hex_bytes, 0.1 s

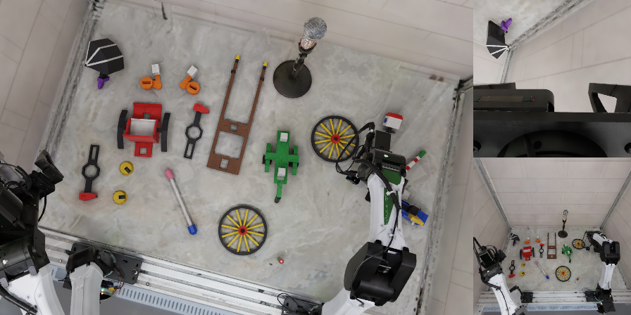R 429 1052 27, 61 72 -33, -50 2 -87, 42. L -470 872 99, -30 60 75, -88 14 -46, 90. Camera 1139, 0 99 13, 100 0 0

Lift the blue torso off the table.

80A80A8517F78027F88BD800800800800800800000
